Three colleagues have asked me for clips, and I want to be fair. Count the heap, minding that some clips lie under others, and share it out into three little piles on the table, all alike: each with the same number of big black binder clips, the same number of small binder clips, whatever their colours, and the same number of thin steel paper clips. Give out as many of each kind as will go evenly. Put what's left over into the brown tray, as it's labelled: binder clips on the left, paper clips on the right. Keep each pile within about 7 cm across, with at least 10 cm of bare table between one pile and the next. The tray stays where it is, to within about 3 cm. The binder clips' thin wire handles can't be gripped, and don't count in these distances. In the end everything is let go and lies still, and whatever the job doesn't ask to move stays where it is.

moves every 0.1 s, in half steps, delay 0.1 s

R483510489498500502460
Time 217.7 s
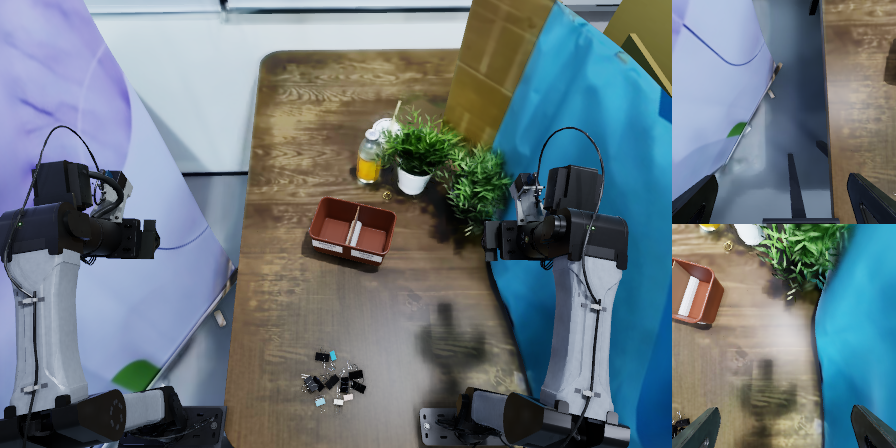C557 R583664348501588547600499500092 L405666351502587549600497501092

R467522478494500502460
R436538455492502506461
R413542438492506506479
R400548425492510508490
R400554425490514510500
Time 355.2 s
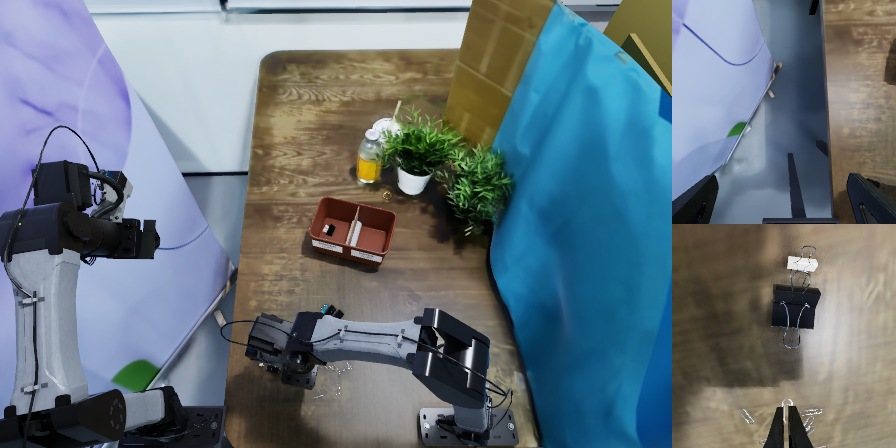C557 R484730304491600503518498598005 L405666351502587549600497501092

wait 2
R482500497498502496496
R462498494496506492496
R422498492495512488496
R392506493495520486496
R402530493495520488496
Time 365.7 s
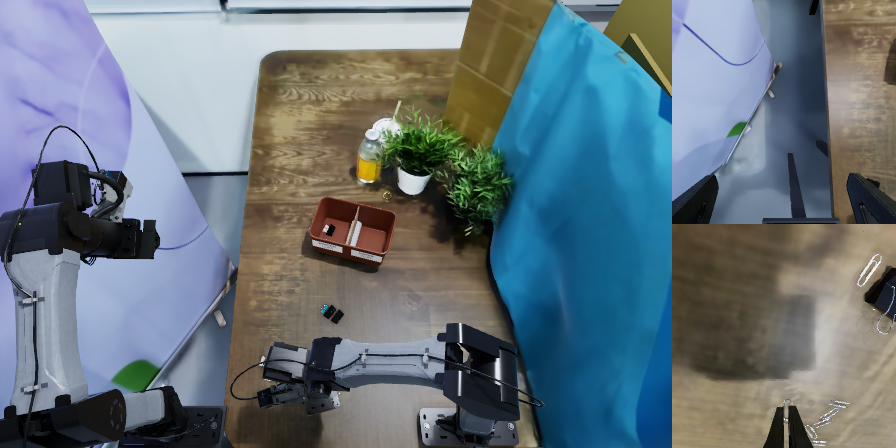C557 R492730293490599502474495596005 L405666351502587549600497501092

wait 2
R476498509498514498496
R453496516498528494496
R412504530495556486496
R394526539491578478496
R390546545491584478496
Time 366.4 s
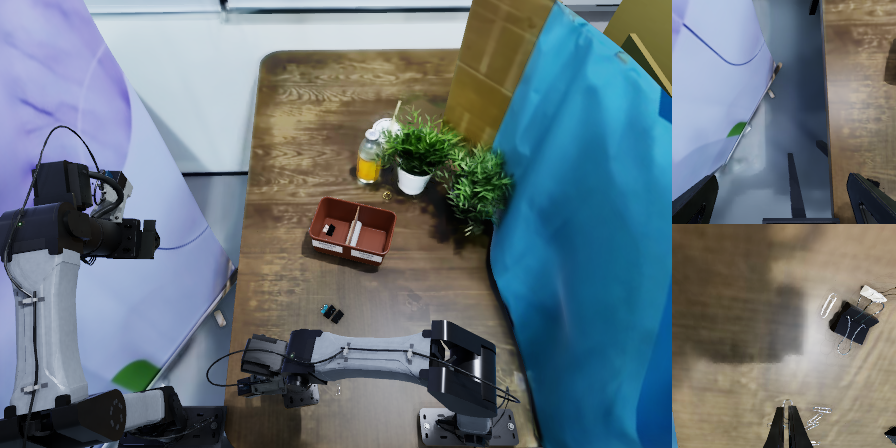C557 R480726295491600502487497599005 L405666351502587549600497501092

R400558547493582480496
R440572533497558486496
R473586521498536490496
R502570508498520490496
R508552506498512492496
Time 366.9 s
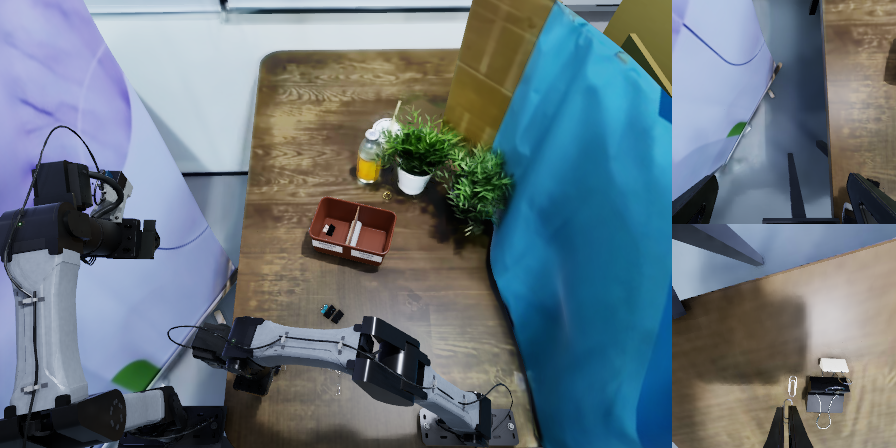C557 R463733301498600500523500597005 L405666351502587549600497501092

R512540505498508492496
R514538505498506490496
R516538505499506488496
R516538505498506490496
R516534505498504490514
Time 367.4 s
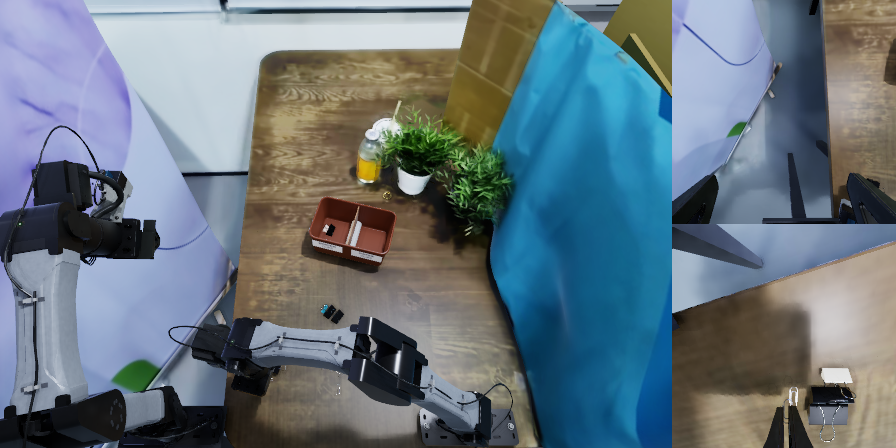C557 R462735301498600500526500597005 L405666351502587549600497501092

R512524503500502492509
R510516500500500494505
R508510498
R506506498
R506504500
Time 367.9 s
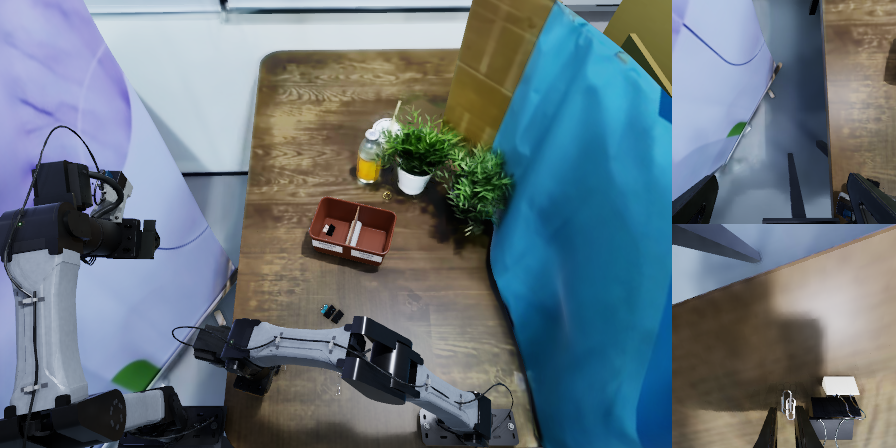C557 R463738302501600499528500596014 L405666351502587549600497501092

R506504498
R504502498
hold
hold
hold
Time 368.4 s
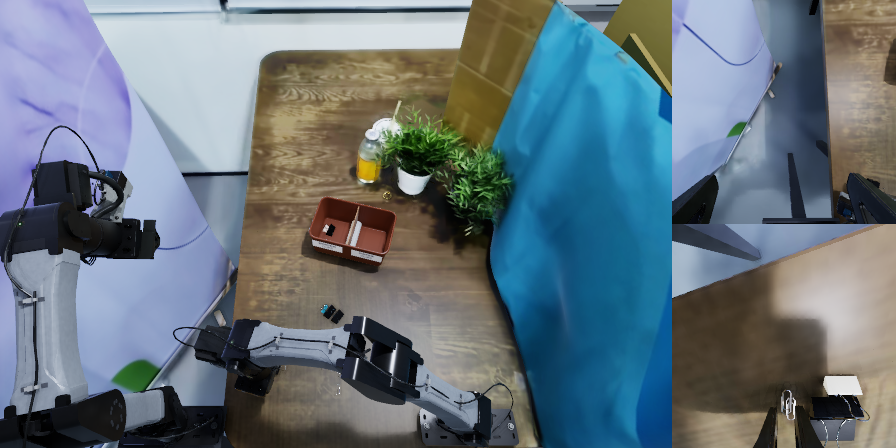C557 R464739302502600499528500596014 L405666351502587549600497501092

R494472500502500508500
R486444501503500516500
R502422500501524516500
R514400499501546518500
R538400496499570520500
R556418495499586520500
R570446493497596518500
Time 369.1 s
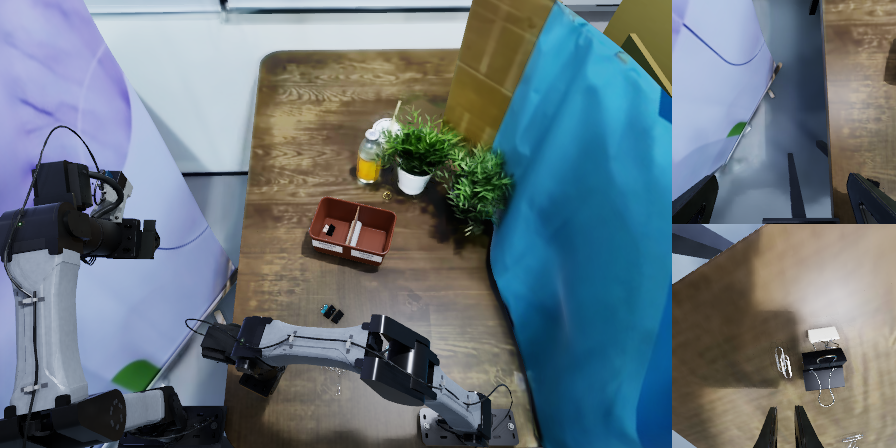C557 R471730300499600500552501586014 L405666351502587549600497501092

R572462496495602516500
R574468494493604516500
R572470494495606516500
R572472494495606518500
R570478493495606518500
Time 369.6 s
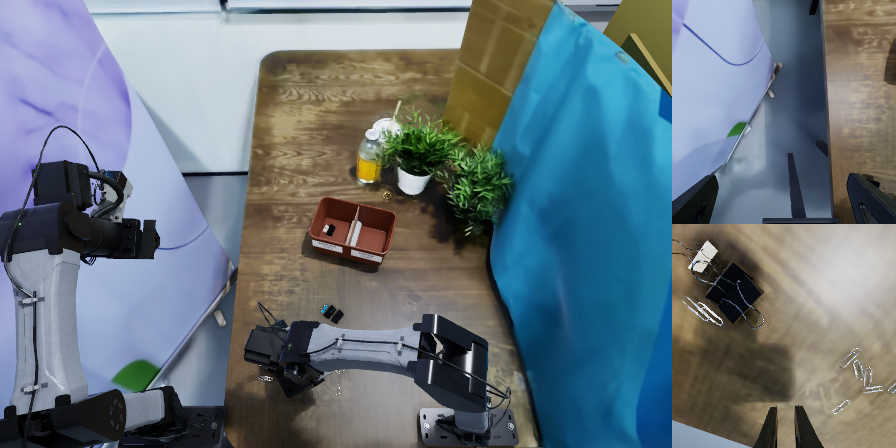C557 R487729299496600500589504546014 L405666351502587549600497501092

R564490495495592516500
R554500497495578516500
R534508500497552512500
R516510503500532510500
R500498504502516510500
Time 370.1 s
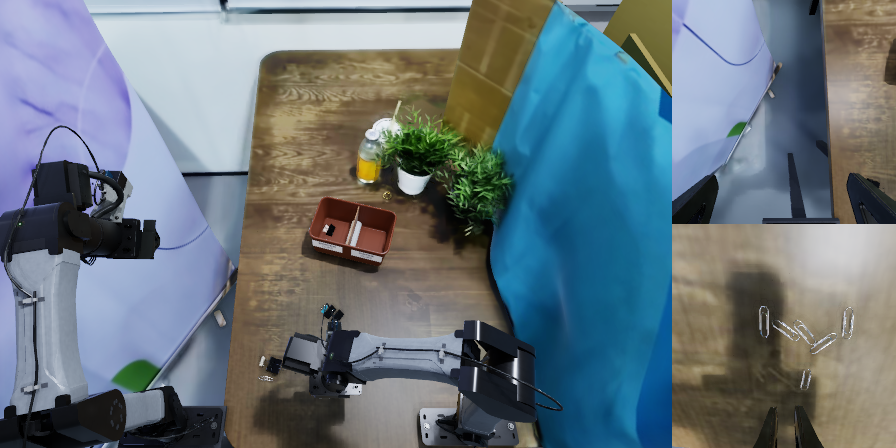C557 R501732297492600501600508499014 L405666351502587549600497501092

R496488506502510510500
R492482506502506510500
R490480506502504510500
R490480506504502510500
R490480506504502510500
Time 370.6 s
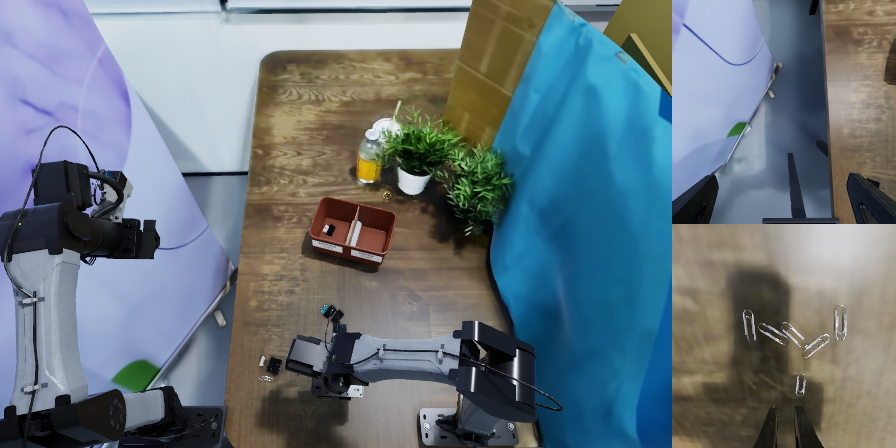C557 R501734297492600501600508495014 L405666351502587549600497501092

R492484506502502510500
R496490504
hold
hold
hold
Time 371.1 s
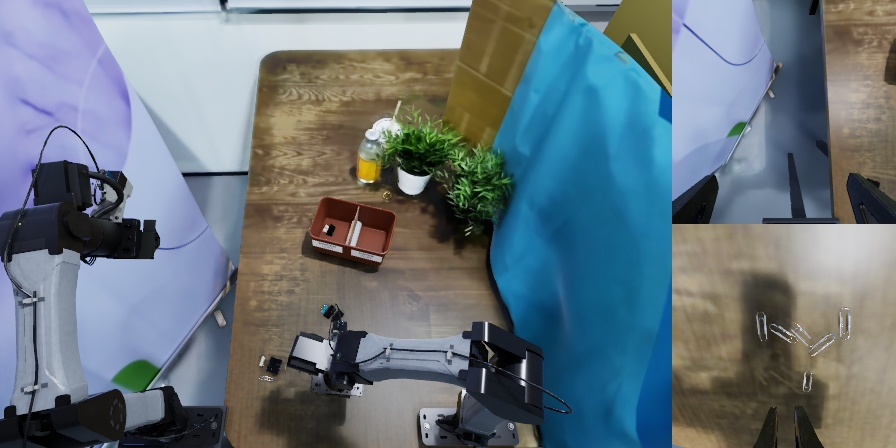C557 R500732298488599502599512494014 L405666351502587549600497501092

R506518496498502492500
R514538495495504484500
R518548495495504480500
R522556493493502478500
R518544495495500482500
R516536495497500484500
R510526496497500488500
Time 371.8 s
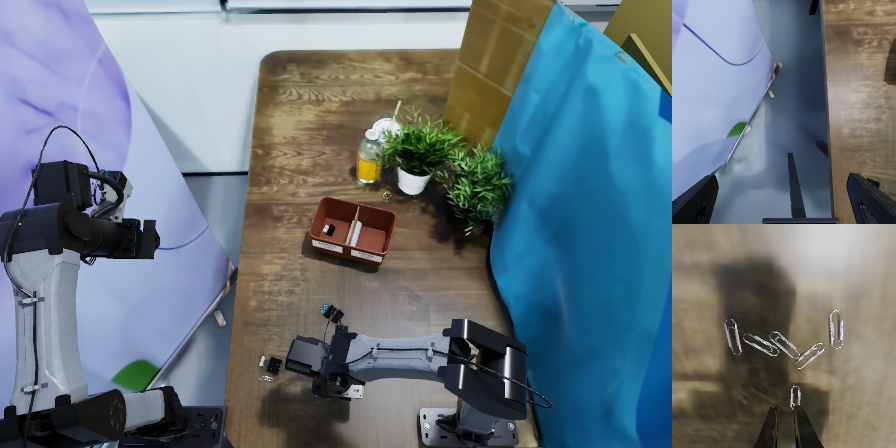C557 R503738297496600500600503492014 L405666351502587549600497501092

R508520498498500492500
R506516498498500492500
R506516498498500494500
R506516498498500494500
R506516498498500492500
R506512498498500494500
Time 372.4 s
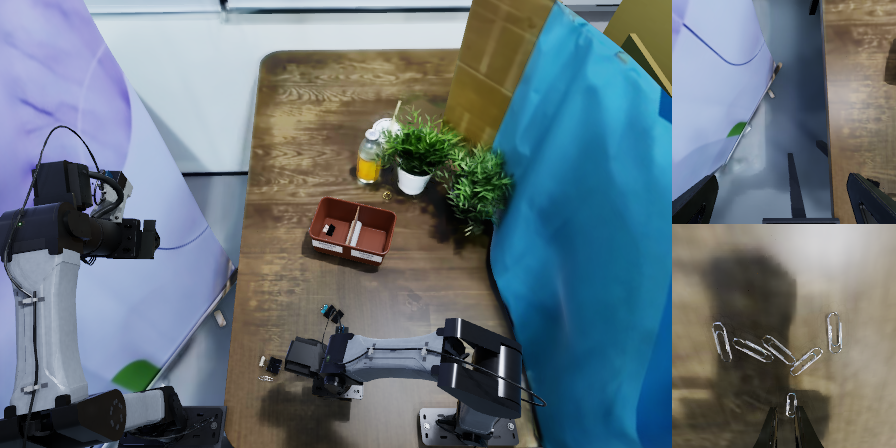C557 R503739297499600499600501492014 L405666351502587549600497501092

R502506498
hold
hold
R502504500500500498486
R502504500500500498486
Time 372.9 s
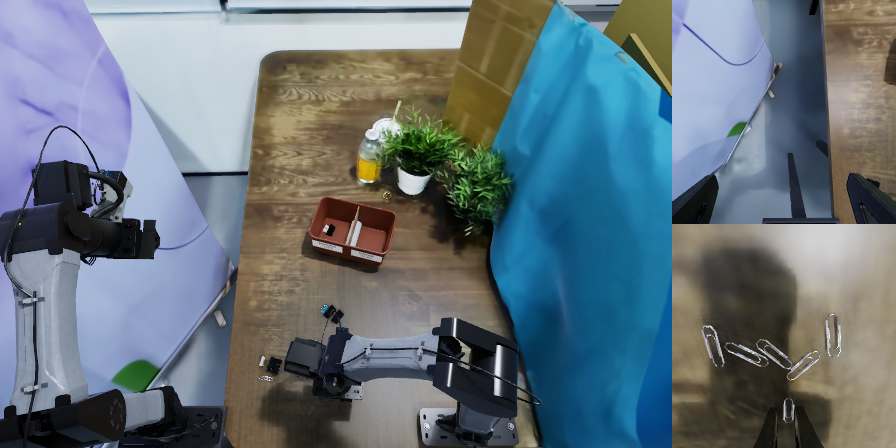C557 R504740297500600499600500492009 L405666351502587549600497501092

hold
R502504500
hold
R490474502504500508496
R480448505507500520496
R474434507509500526496
R474424509509498530496
R482446505507498520496
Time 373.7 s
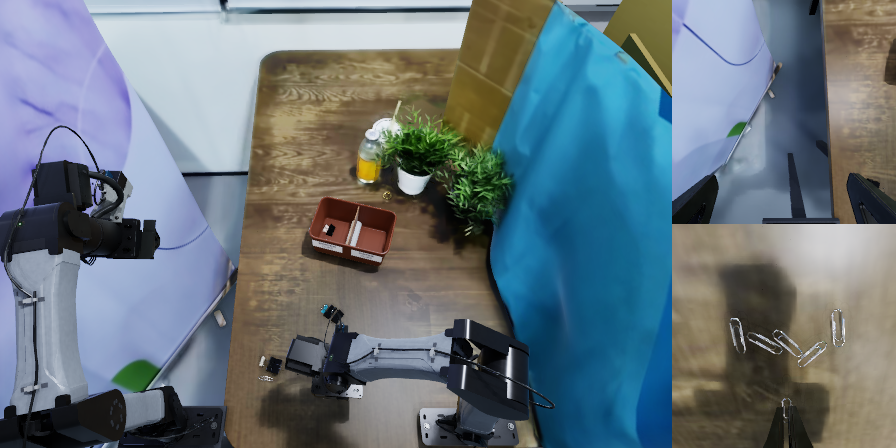C557 R502735297493600501599507491005 L405666351502587549600497501092

R490468502503498512496
R494480502502498506496
R496480502502498506496
R494480502502498506496
R494480502504498506496
R494482502504498506496
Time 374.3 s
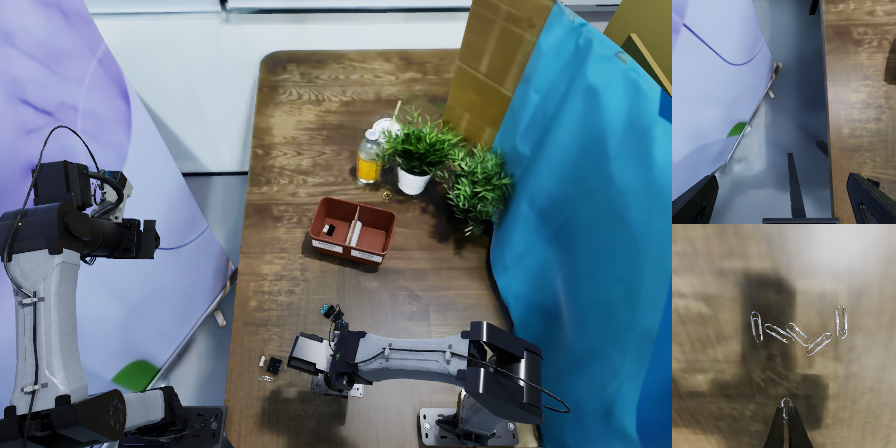C557 R501732298489599502599511491005 L405666351502587549600497501092

R494486502502500506496
R496492502
R498496500
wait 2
R518496507502484498496
R535496512502468496496
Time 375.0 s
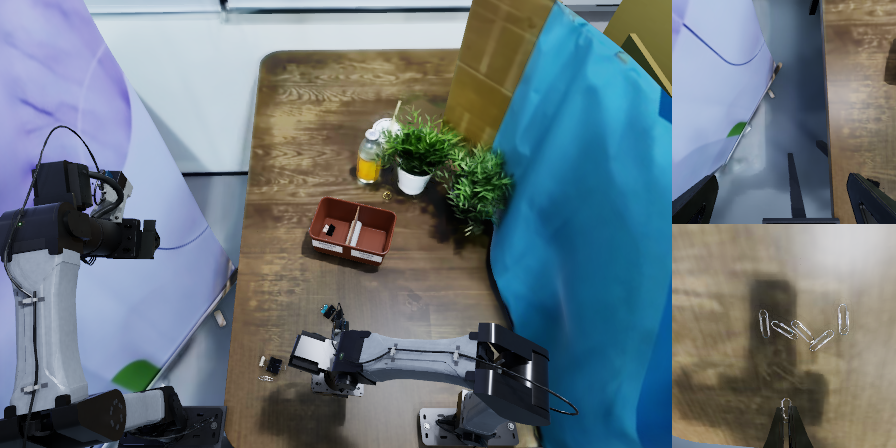C557 R500730298486599503599514492005 L405666351502587549600497501092

R567496523502444492496
R593504525501426486496
R603510525501412484496
R601512523501402484496
R601518523501398486496
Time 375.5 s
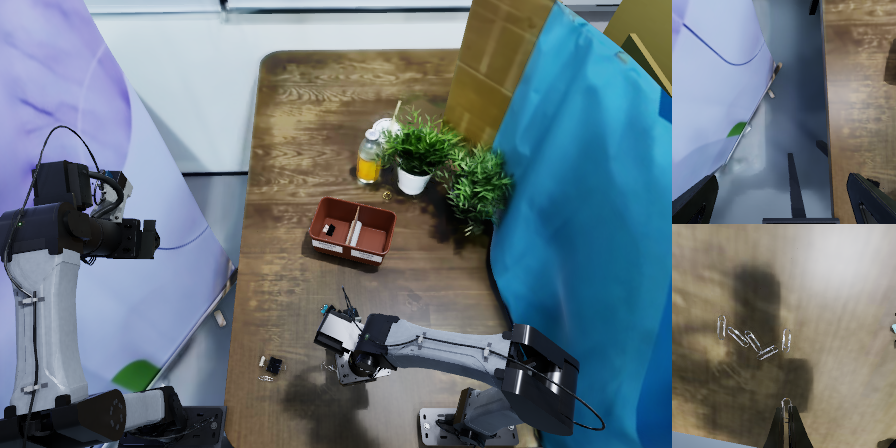C557 R517728304493600501595507530005 L405666351502587549600497501092

R603520523501394486496
R589534516501408486496
R573546514499422488496
R546560506498446492496
R526566501498466494496
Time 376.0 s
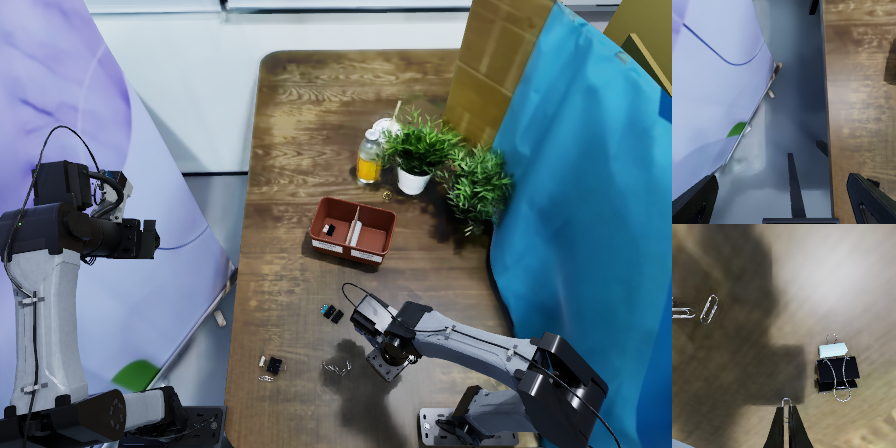C557 R532732308498600500573502568005 L405666351502587549600497501092

R516550493496480494496
R519534489494490490496
R514520493496496494496
R510518494496498494496
R510518492496498494496
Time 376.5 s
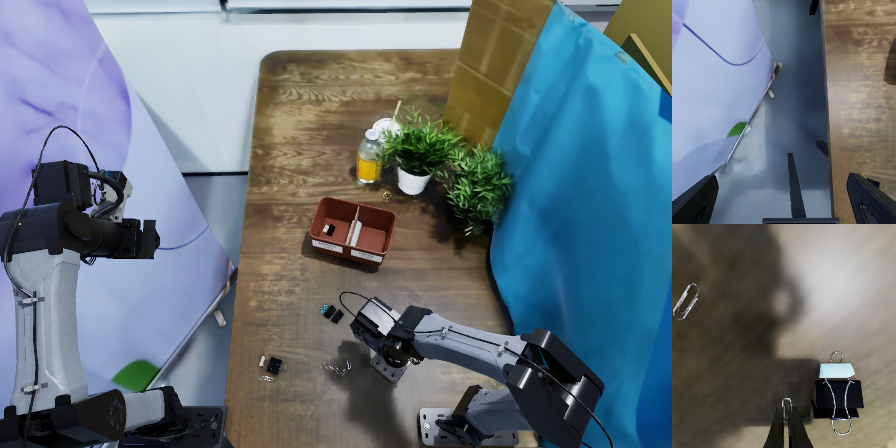C557 R533737309498600501565501576005 L405666351502587549600497501092

R512518493494498494496
R510514492496500496514
R506508496498500498509
R502504498498500498505
hold
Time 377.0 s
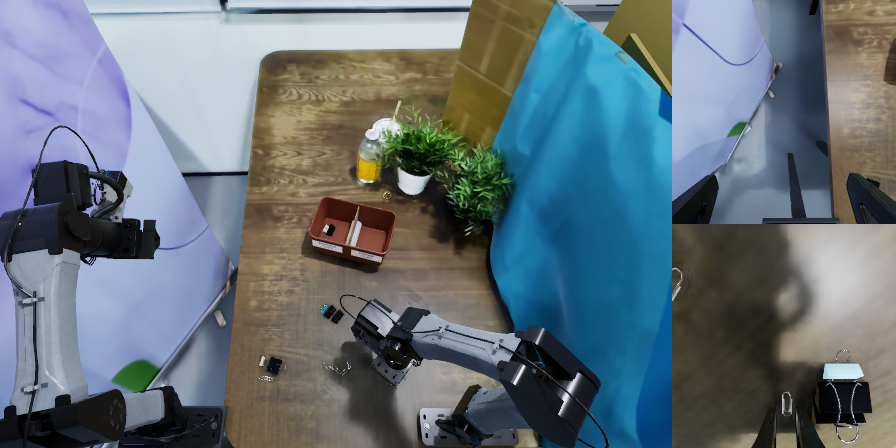C557 R535739308501600499564500577015 L405666351502587549600497501092

hold
hold
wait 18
R485470513511500515500
R473442523523500529500
R461422522521520527500
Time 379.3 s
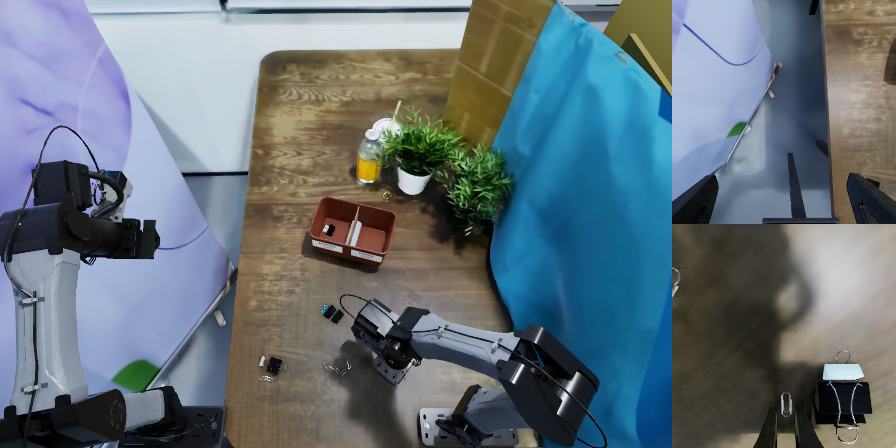C557 R534738308499600501564500576014 L405666351502587549600497501092

R457420514509538518500
R437446509495562512500
R416464506491578512500
R406488503488590509500
R406502499486598507500
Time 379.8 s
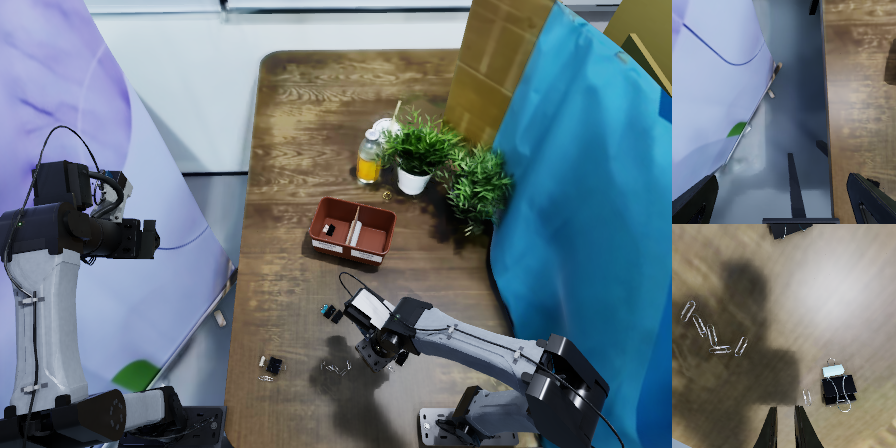C557 R522725313489599507582505556014 L405666351502587549600497501092

R420516500488586507500
R430526501492570508500
R456528500494546506500
R472528497496526504500
R484516495498514504500
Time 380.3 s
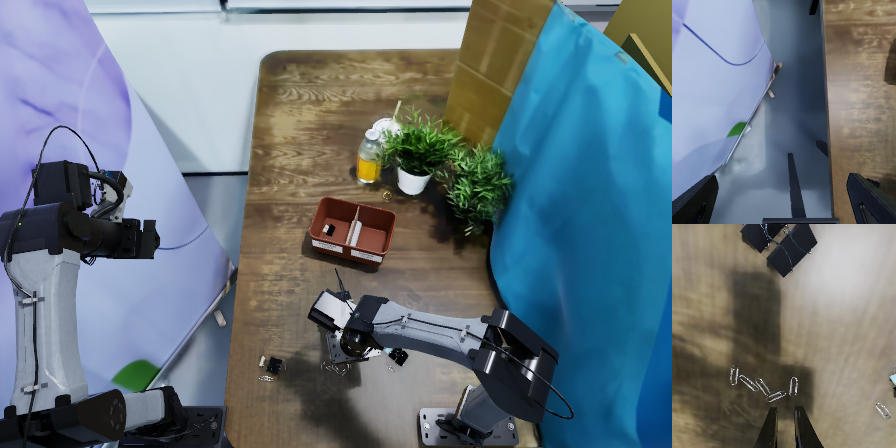C557 R509730314490599505598509517014 L405666351502587549600497501092

R490508494500506502500
R494506490
R494506490
R494506492
R496506492
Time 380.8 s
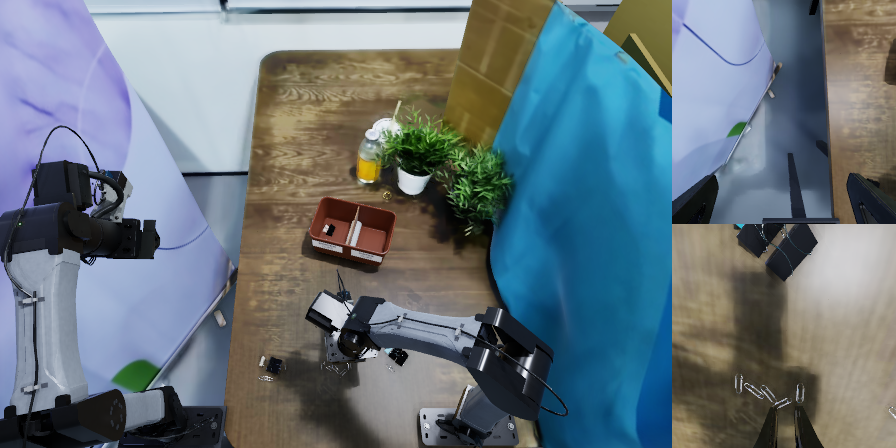C557 R507731314489599505599510513014 L405666351502587549600497501092

R500506494
R502506494
R504506496
R504506496
R506506496
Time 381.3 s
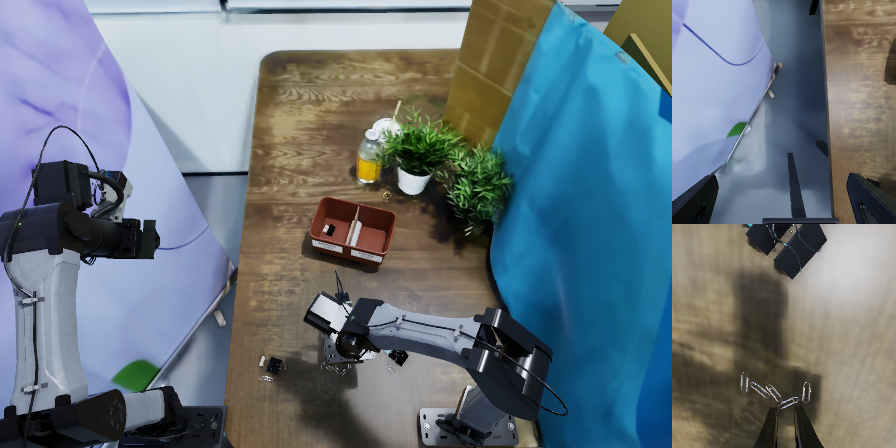C557 R506731314488599506599511513014 L405666351502587549600497501092

R506504496
R504504498
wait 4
R508518496494498492500
R516538491491496486500
R519544489489496483500
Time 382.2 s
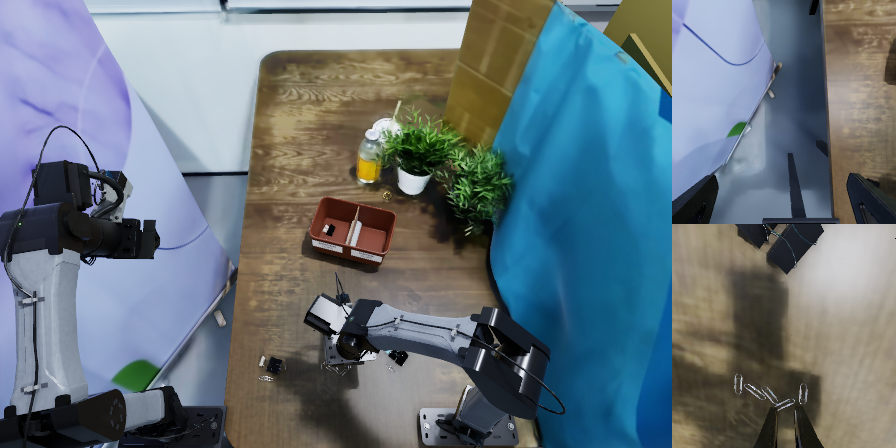C557 R507733313491600504599508512014 L405666351502587549600497501092

R519538489491498484500
R512526493492498490500
R508518494494498492500
R504508496
R502504498
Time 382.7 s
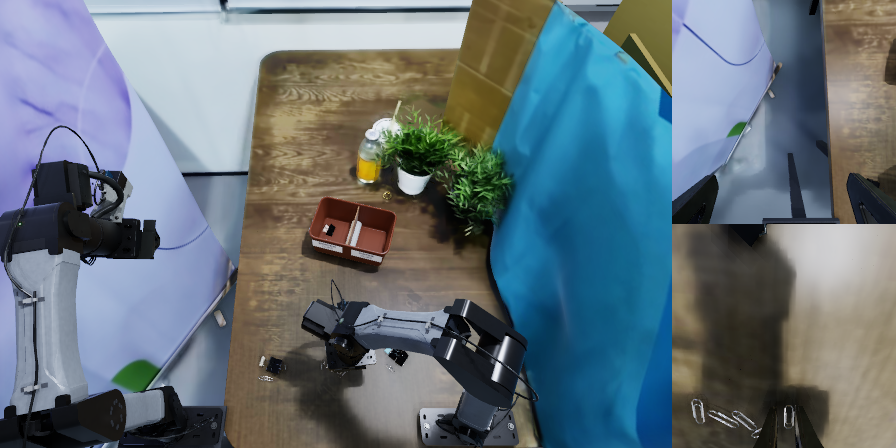C557 R510740312500600499599500512014 L405666351502587549600497501092

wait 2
R502502498
R502502498
hold
R502502498
R502502498498498498487
R502502498498498498487
R504502498
R504502498
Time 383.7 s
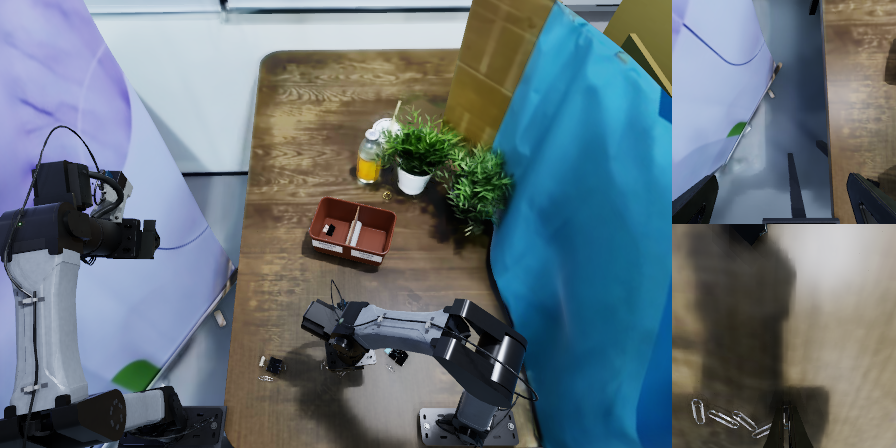C557 R510740312500600499599500512005 L405666351502587549600497501092

R504502498
R492474504504498508496
R482446509509498518496
R479432511513498525496
R477426513513498527496
R488450507509498516496
R494472504504498508496
R498482502502498506496
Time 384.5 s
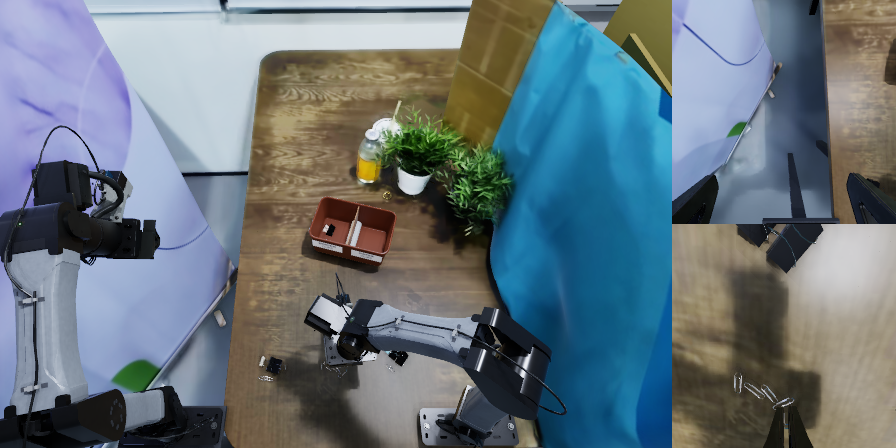C557 R507732313490599505599510513005 L405666351502587549600497501092

R498484502502498506496
R498484502
R498482502
R496484502
R498490500
R500496498
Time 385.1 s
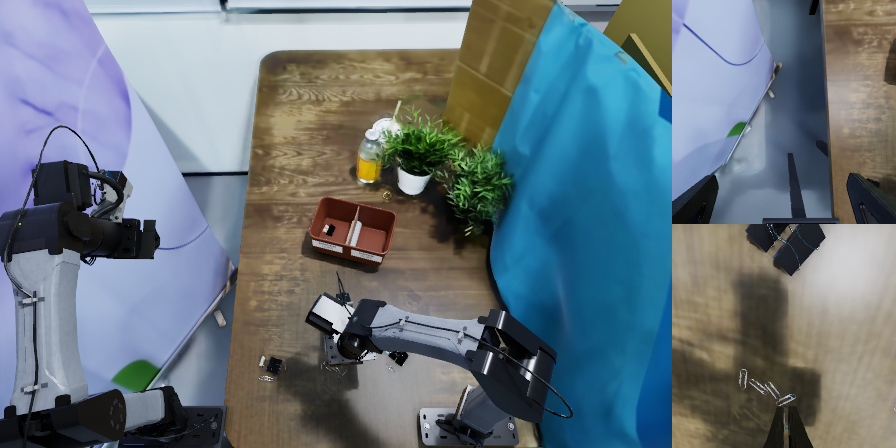C557 R507730313487599506598512514005 L405666351502587549600497501092

hold
hold
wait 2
R518498499500484496496
R538496498500468492496
R566496497499444488496
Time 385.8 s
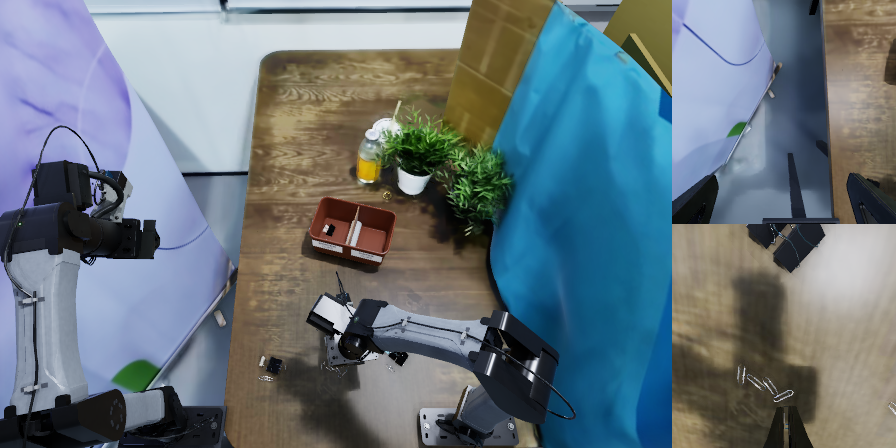C557 R508729313488599505598511518005 L405666351502587549600497501092

R582498498499426486496
R590504496499414486496
R588508494499406486496
R576526496499416488496
R564540497500428490496
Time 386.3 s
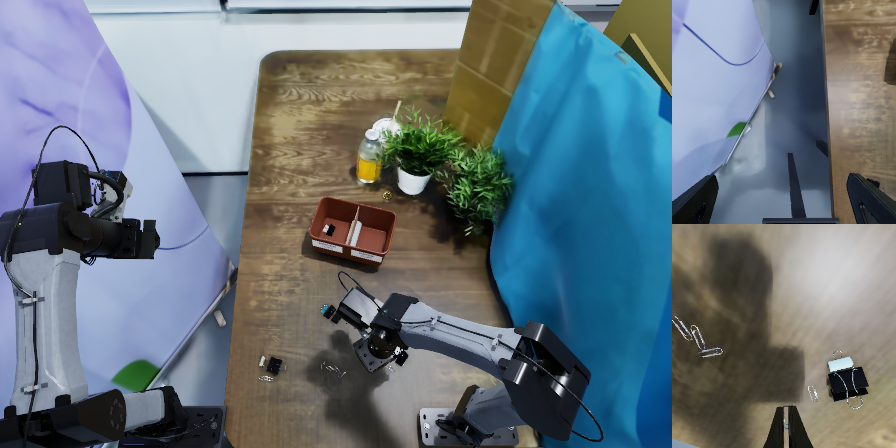C557 R526729311497600499582503557005 L405666351502587549600497501092

R540552500500452492496
R520556503502470496496
R508538504502486496496
R512526501498494492496
R510516502498498494496
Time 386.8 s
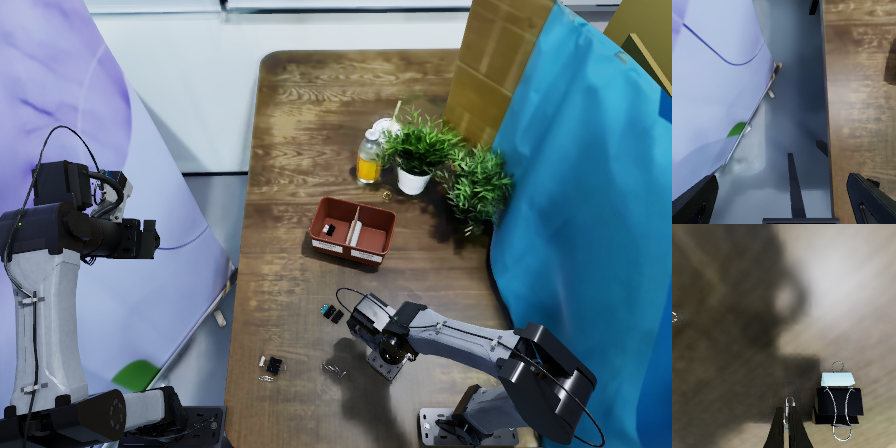C557 R531737310498600499565502576005 L405666351502587549600497501092

R508514504
R508514504
R506514504
R506510502500500494514
R504506502500500496509
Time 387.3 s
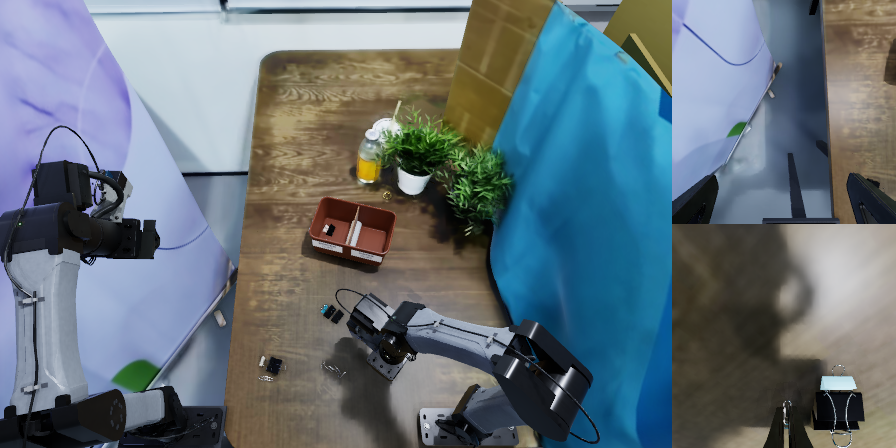C557 R532738310500600498564501577006 L405666351502587549600497501092

R502502502500500498505
hold
hold
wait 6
R488472509511500513500
R475442521523500527500
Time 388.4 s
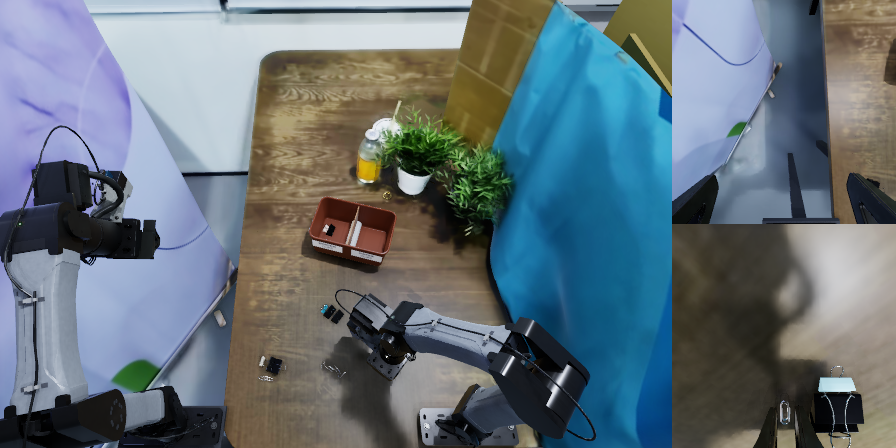C557 R533739310501600498564501577014 L405666351502587549600497501092

R461424518521502525500
R458422508511502515500
R422442496500504506500
R378452494500506508500
R362476489498510506517
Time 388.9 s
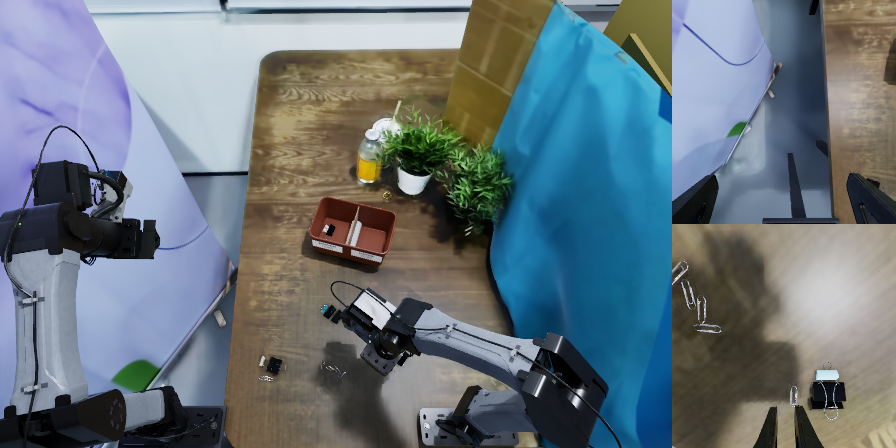C557 R524727312492600506563501578014 L405666351502587549600497501092

R367492483496514504517
R391504487496514504509
R410512490498512506500
R440516495500510506500
R458516496500508506500
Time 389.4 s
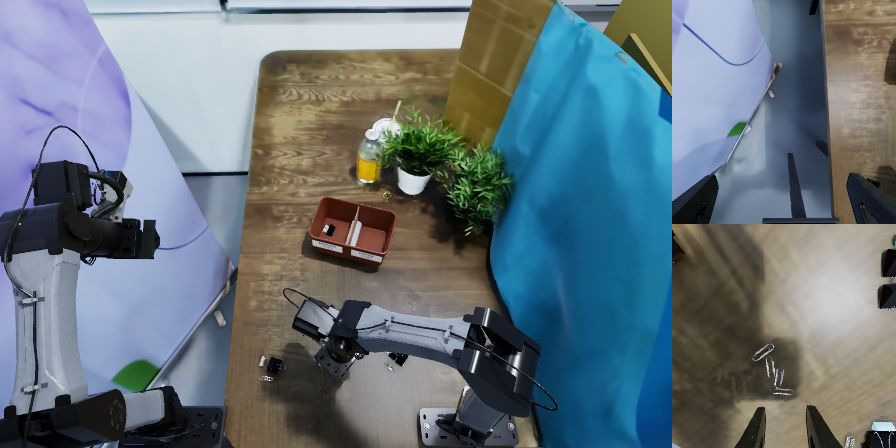C557 R503730310493600503565503576030 L405666351502587549600497501092

R472504497500506506500
R478496495502504506500
R482492495
R484492493
R486492495
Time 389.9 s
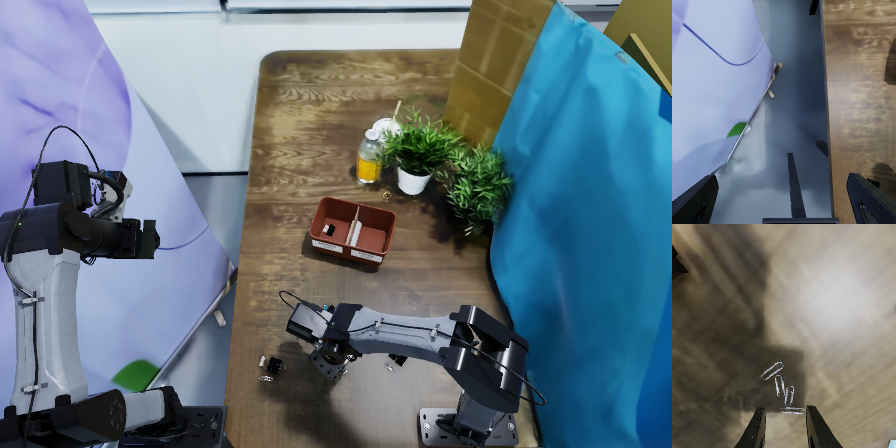C557 R500732310491600503567503574030 L405666351502587549600497501092

R486492495
R488492497
R490492500
R490492502
R492492502
